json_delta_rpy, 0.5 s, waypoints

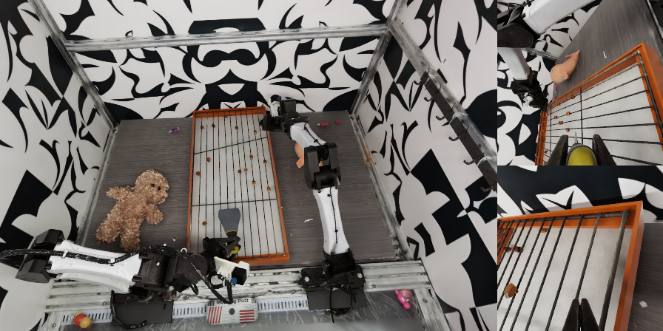R 644 -126 81, 60 57 -57, 30 -81 -50, 0. L 74 1 200, 55 -75 -36, -54 1 -84, 20. Camera -187 -31 980, 56 -2 -83, -6 -100 -1

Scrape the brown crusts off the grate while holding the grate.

{"right": {"position": {"x": -5.8, "y": -5.2, "z": -23.6}, "rotation": {"roll": -2.0, "pitch": 3.8, "yaw": -1.0}}, "left": {"position": {"x": -119.7, "y": 5.9, "z": -21.8}, "rotation": {"roll": -1.4, "pitch": 0.3, "yaw": 4.1}, "grip": 0.00}}
